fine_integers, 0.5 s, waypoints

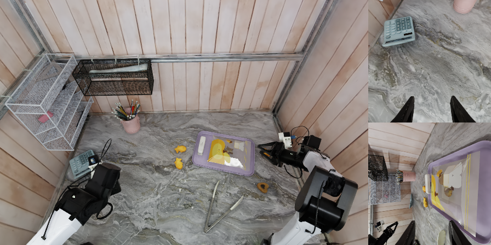R 395 -365 139, 58 71 -39, -11 -40 -91, 43. L 251 274 181, 62 24 -74, 36 -93 0, 48. Camera -61 -26 894, 64 0 -77, -2 -100 -2
39462,-36546,13920,-19463,5113,-5517,4332,25073,27418,18119,-27715,-5181,-10630,4788

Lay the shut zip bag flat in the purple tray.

done
